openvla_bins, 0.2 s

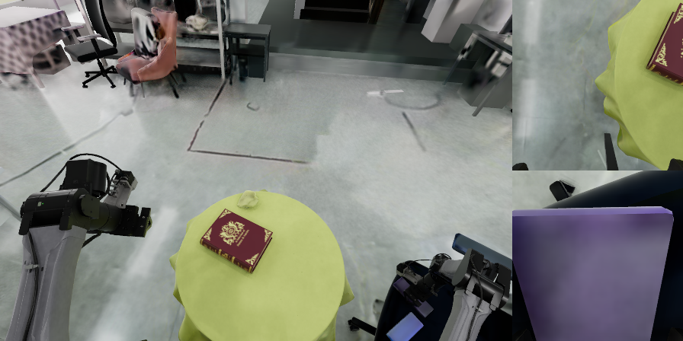R 673 534 1018, -2 72 69, 87 -33 37, 87. L -323 133 614, -1 30 95, 100 7 -1, 92. Camera 850, 2 -71 -71

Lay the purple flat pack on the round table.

128 128 128 129 128 127 129 128 128 128 128 128 128 255
